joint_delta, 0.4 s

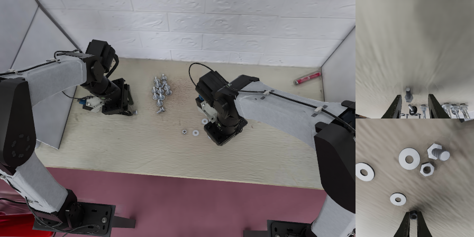R joints 42 111 74 -53 -1 0, 256 -79 15, -1 0 -100, 67 -75 -1, 11. L joints -7 106 65 -44 20 -106, 329 210 20, 4 -35 -94, 99 13 0, 38. Camera -4 1 703, 41 7 -91, 9 -100 -4

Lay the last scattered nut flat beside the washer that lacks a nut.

R500500500501500499495 L499504494495504510499
